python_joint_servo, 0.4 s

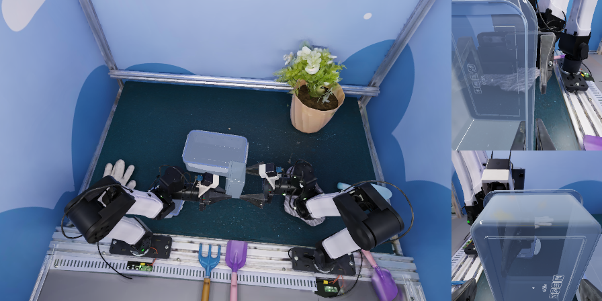R joints 34 87 16 66 -60 -3, 188 -25 172, 0 100 -4, 100 0 -4, 89. L joints -38 78 9 63 49 11, 153 26 153, 5 -99 -10, -100 -6 2, 6. Camera -192 21 987, 52 2 -85, 8 -100 2
right.servo_j([0.601, 1.515, 0.281, 1.152, -1.054, -0.057])
right.gripper.move(0.089)
left.servo_j([-0.657, 1.368, 0.160, 1.094, 0.860, 0.192])
left.gripper.move(0.006)

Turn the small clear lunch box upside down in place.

right.servo_j([0.685, 1.568, 0.353, 1.166, -0.963, -0.062])
right.gripper.move(0.091)
left.gripper.move(0.000)
